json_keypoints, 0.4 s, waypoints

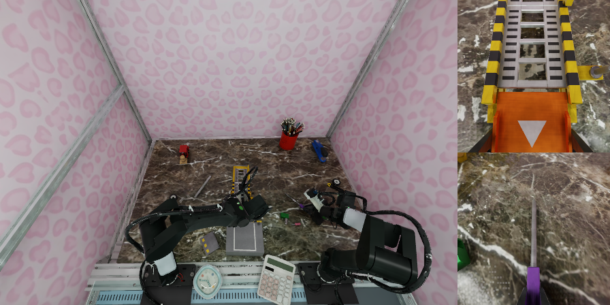R 255 -292 27, 52 48 -70, 65 -76 -4, 11. L 236 15 72, 55 -4 -84, -7 -100 0, 65. Camera -122 59 876, 65 1 -76, -1 -100 -2
{"right": {"points": [192.3, -350.0, 110.9, 245.1, -280.2, 27.2, 265.4, -304.2, 26.0]}, "left": {"points": [170.3, 19.3, 172.8, 233.0, -27.2, 72.3, 238.6, 57.5, 72.4]}}

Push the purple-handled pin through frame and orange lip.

{"right": {"points": [198.1, -351.9, 120.4, 258.4, -286.8, 39.0, 271.4, -302.0, 38.9]}, "left": {"points": [169.7, 18.3, 172.1, 233.5, -20.8, 71.6, 237.3, 51.1, 71.8]}}
